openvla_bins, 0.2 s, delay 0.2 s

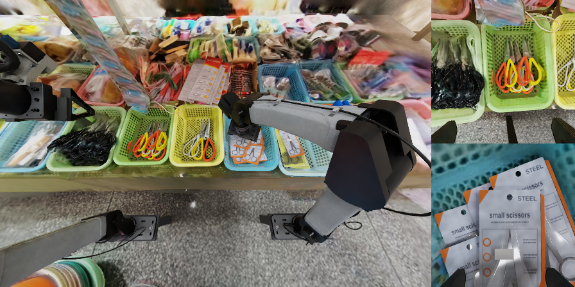R 130 -45 579, 25 16 95, 91 28 -29, 75. L -363 -80 323, 2 -1 100, 100 0 -2, 92. Camera 575, -1 -46 -89

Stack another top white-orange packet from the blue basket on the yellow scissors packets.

128 129 128 128 128 128 206 128 128 128 128 128 128 255
